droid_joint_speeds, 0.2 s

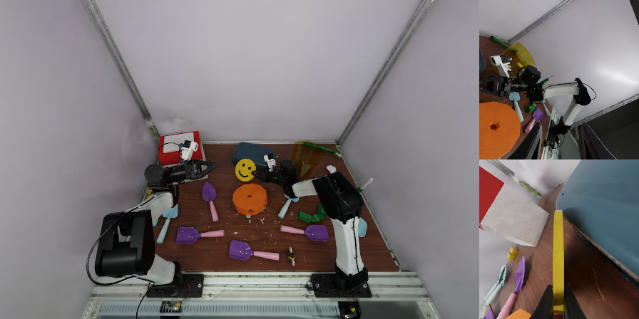R joints 21 129 67 41 -40 38, 476 -11 60, 45 84 -29, 44 -50 -75, 8. L joints 5 91 46 74 83 -89, 340 168 296, 20 -98 7, -50 -4 86, 44. Camera -49 63 800, 64 1 -77, 0 -100 -1

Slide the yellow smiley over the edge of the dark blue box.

[0.04, -0.37, -0.01, -0.33, -0.04, 0.07, 1.00, -0.11, -0.17, 0.16, -1.08, -0.09, 0.70, 0.53]
